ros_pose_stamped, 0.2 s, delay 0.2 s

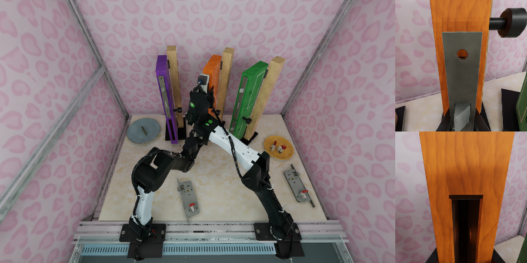R 506 8 431, 93 -37 8, -37 -93 0, 40. L 478 18 187, 92 -38 6, -38 -92 0, 20. Camera -111 59 883, 63 0 -78, -1 -100 0
right_pose: {position: {x: 0.5058, y: 0.0080, z: 0.4308}, orientation: {x: 0.667, y: -0.129, z: 0.721, w: 0.139}}
right_gripper: {position: 0.0399}
left_pose: {position: {x: 0.4780, y: 0.0185, z: 0.1874}, orientation: {x: 0.674, y: -0.133, z: 0.713, w: 0.142}}
left_gripper: {position: 0.0199}

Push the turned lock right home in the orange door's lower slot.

right_pose: {position: {x: 0.5059, y: 0.0082, z: 0.4307}, orientation: {x: 0.667, y: -0.129, z: 0.721, w: 0.139}}
right_gripper: {position: 0.0000}
left_pose: {position: {x: 0.4808, y: 0.0160, z: 0.1559}, orientation: {x: 0.697, y: -0.142, z: 0.689, w: 0.136}}
left_gripper: {position: 0.0354}
